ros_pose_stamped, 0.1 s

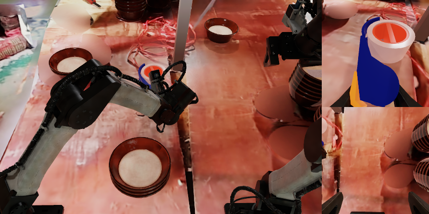R 277 -354 298, 45 0 -89, 1 -100 0, 94. L 417 -27 38, 87 23 -43, 29 -96 6, 50. Camera -255 -8 694, 69 -5 -73, -3 -100 4
right_pose: {position: {x: 0.2769, y: -0.3539, z: 0.2982}, orientation: {x: 0.973, y: 0.007, z: 0.230, w: 0.000}}
right_gripper: {position: 0.0940}
left_pose: {position: {x: 0.4173, y: -0.0266, z: 0.0376}, orientation: {x: -0.833, y: -0.139, z: -0.534, w: 0.051}}
left_gripper: {position: 0.0500}

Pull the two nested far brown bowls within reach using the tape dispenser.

right_pose: {position: {x: 0.2768, y: -0.3538, z: 0.2984}, orientation: {x: 0.973, y: 0.007, z: 0.230, w: 0.000}}
left_pose: {position: {x: 0.4149, y: -0.0223, z: 0.0324}, orientation: {x: -0.837, y: -0.133, z: -0.528, w: 0.061}}
left_gripper: {position: 0.0091}
